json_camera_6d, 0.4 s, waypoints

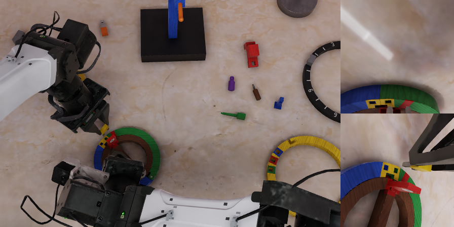R -103 95 800, -16 -41 90, 29 -89 -35, 24. L -146 24 846, 28 51 81, 60 -75 26, 19. Camera 845, 0 -39 -92
{"right": {"position": [-0.103, 0.095, 0.800], "rotation": [-0.944, -0.205, -0.258, 0.289, -0.891, -0.350], "gripper": 0.024}, "left": {"position": [-0.146, 0.024, 0.846], "rotation": [-0.745, -0.418, 0.519, 0.604, -0.754, 0.259], "gripper": 0.019}}

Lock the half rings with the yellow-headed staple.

{"right": {"position": [-0.103, 0.095, 0.800], "rotation": [-0.944, -0.206, -0.259, 0.291, -0.890, -0.352], "gripper": 0.023}, "left": {"position": [-0.150, 0.038, 0.842], "rotation": [-0.758, -0.384, 0.527, 0.595, -0.737, 0.320], "gripper": 0.005}}
